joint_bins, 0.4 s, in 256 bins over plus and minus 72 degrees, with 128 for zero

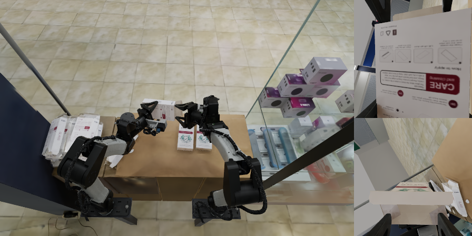R joints 9 83 52 1 -44 91, 377 -63 205, 51 78 -36, -51 -6 -86, 57. L joints -20 95 36 55 20 76, 405 33 179, 76 -64 -8, -23 -16 -96, 77. Camera -129 -47 943, 54 -1 -84, 1 -100 2

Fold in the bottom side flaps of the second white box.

128 130 135 114 128 122 155 128 128 128 128 128 128 203
